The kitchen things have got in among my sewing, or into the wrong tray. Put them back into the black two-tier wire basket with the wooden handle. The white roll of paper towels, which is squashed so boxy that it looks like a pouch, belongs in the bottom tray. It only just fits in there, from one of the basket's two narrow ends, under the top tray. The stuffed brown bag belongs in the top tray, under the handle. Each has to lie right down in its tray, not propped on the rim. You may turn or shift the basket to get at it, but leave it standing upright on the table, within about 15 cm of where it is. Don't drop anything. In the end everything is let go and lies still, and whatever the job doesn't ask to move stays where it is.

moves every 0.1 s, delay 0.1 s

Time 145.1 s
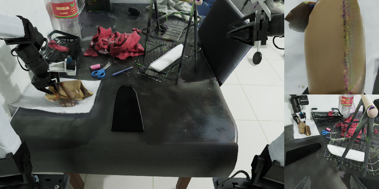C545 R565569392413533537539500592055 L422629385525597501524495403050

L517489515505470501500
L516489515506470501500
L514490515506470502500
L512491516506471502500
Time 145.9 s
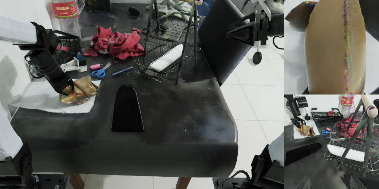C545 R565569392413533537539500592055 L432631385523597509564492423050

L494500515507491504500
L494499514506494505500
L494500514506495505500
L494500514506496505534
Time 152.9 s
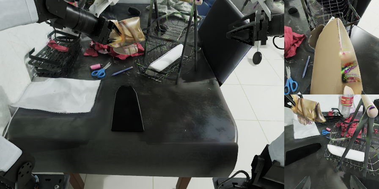C545 R565569392413533537539500592055 L482575394561559553566499425050

L511490519503494498500
L510490518503495498500
L510490519503495498500
L510489519504495498500
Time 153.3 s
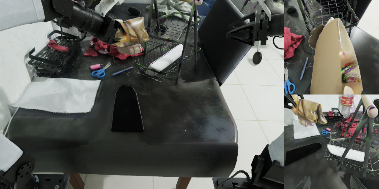C545 R565569392413533537539500592055 L485575395561559553567499425050

L510490518504495498500
L508490517504495498500
L505490517504495498500
L504489517504495498500
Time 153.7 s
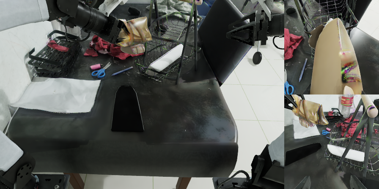C545 R565569392413533537539500592055 L487575395560559554567499426050

L503489517504496498500
L503490517504496498500
L503491516503496498500
L502493513503496498500
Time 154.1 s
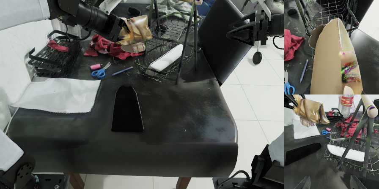C545 R565569392413533537539500592055 L487574397559559555568500427050

L502493510503497498500
L501492507503498498500
L502492505503500498500
L502495503503500498500
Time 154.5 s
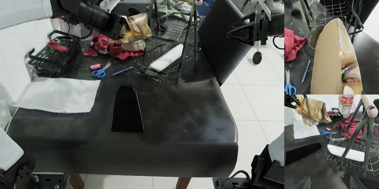C545 R565569392413533537539500592055 L487573399558558557570500429050

L501498502
L500500500
L500503499
L499504498
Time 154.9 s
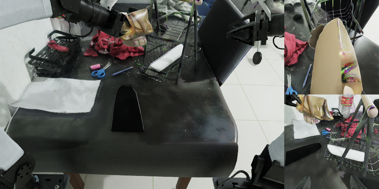C545 R565569392413533537539500592055 L488571400559555559570501429050

L499504498
L499504498
L499504498
L499504498
L499504498
L499503498
hold
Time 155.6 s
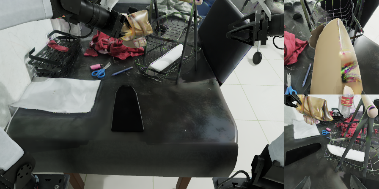C545 R565569392413533537539500592055 L488572400559556558570500429050

hold
hold
hold
L500498499
L500498499
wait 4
L509498508499501501500
L518497516
L528498526
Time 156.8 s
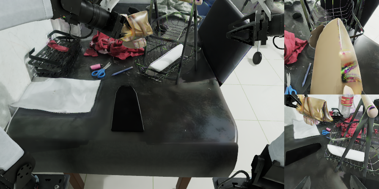C545 R565569392413533537539500592055 L489571401559555559570501428050

L534504531498500502500
L531510529496499503500
L530511530496498503500
L528511531496497503500
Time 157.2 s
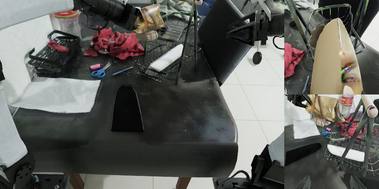C545 R565569392413533537539500592055 L500571410561555557568501427050

L529511531497497503500
L529514531497497503500
L530517530496498503500
L523518525496498504500
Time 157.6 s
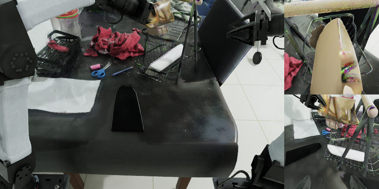C545 R565569392413533537539500592055 L511570421561553558568501427050

L522522524495498504500
L523526524495497504500
L523528523497497503500
L520532519497498503500
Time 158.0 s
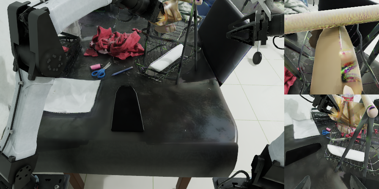C545 R565569392413533537539500592055 L519573429561554558568501427050

L512536512496498504500
L509535511497498503500
L505534508497497503500
L505533507498498502500
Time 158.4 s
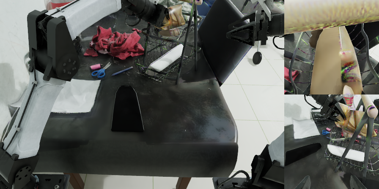C545 R565569392413533537539500592055 L521579431560556557568500427050

L504532506498498502500
L504525505
L503518504
L502514502
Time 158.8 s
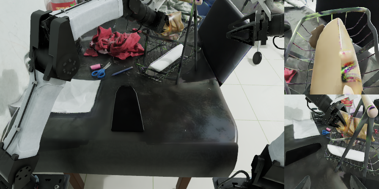C545 R565569392413533537539500592055 L522586432560557556568500427050

L501511502499498502529
L501511502499498502529
L501510502499498502517
L501510501
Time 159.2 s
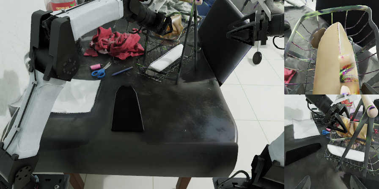C545 R565569392413533537539500592055 L522586432560557556569500427077

L501509501
L501509501
L497497499500499500500
L493486496
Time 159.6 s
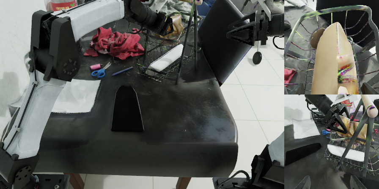C545 R565569392413533537539500592055 L522586432559557557569501428077

L484472486501500499500
L474458477502500498500
L466450469503500497500
L465439468506500495500
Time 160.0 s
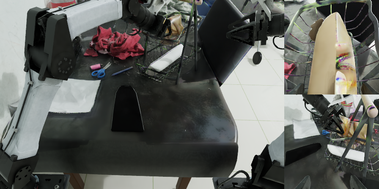C545 R565569392413533537539500592055 L518585426558560555569500428077

L466442472506500494500
L475456483506500495500
L479470486504501496500
L482480485503502497500
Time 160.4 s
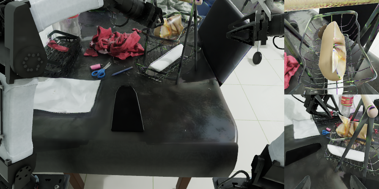C545 R565569392413533537539500592055 L511573420558555559571501429077

L481482484502502497500
L482475485504502496500
L485469487505502495500
L487470488505502495500
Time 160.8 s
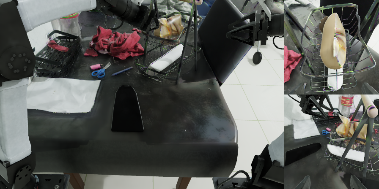C545 R565569392413533537539500592055 L506574416558557558571500430077

L489474489505503496500
L489478490504503496500
L488479490504502497500
L488478490504502497500
